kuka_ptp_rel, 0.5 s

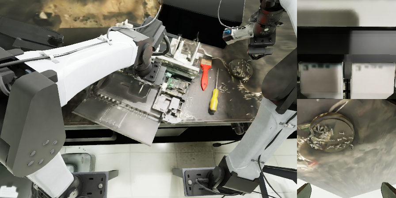R joints -16 127 122 -73 22 -92, 443 -421 141, 9 -42 -90, 95 -24 20, 91. L joints -34 113 85 -44 -3 -9, 372 -12 71, 30 -13 -95, -41 -91 0, 92. Camera 59 0 553, 40 -3 -92, -3 -100 2

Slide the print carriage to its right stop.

R: GRIP(92.2)
L: PTP_REL {A1 -0.06, A2 0.44, A3 0.04, A4 0.00, A5 -0.37, A6 -0.05}
L: GRIP(86.3)
